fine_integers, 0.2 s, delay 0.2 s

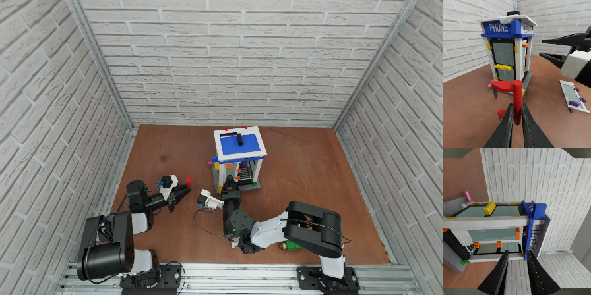R 281 36 195, 100 2 6, -6 -1 100, 27. L 276 200 139, 51 -85 -13, -86 -51 0, 11. Camera -121 68 897, 62 0 -78, 1 -100 1
28057,3630,19482,11603,11737,12556,2703,27598,19982,13851,17157,-9748,15053,1087

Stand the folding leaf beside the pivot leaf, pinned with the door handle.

27040,6028,17584,12000,13389,13037,2786,27600,19982,13864,17148,-9761,15067,0
